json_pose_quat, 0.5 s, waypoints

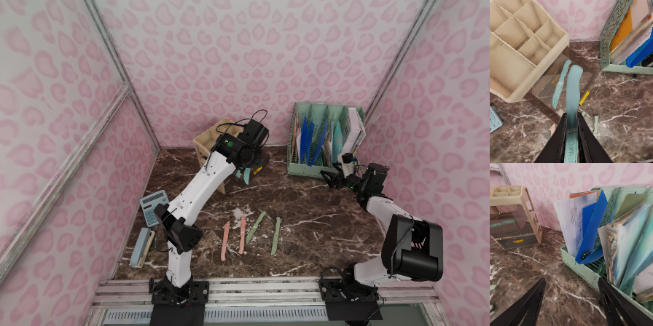R 416 -299 192, 81 53 -27, 54 -84 -2, 75. L 380 50 308, 59 -10 -80, -13 -99 3, 17. Camera -119 63 884, 64 0 -77, -1 -100 -1
{"right": {"position": [0.416, -0.299, 0.192], "rotation": [0.178, -0.766, -0.221, -0.577], "gripper": 0.075}, "left": {"position": [0.380, 0.050, 0.308], "rotation": [0.034, 0.948, -0.058, 0.312], "gripper": 0.017}}

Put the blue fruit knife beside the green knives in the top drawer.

{"right": {"rotation": [0.179, -0.766, -0.221, -0.577], "gripper": 0.076}, "left": {"position": [0.443, 0.059, 0.293], "rotation": [0.081, 0.930, -0.121, 0.337], "gripper": 0.000}}
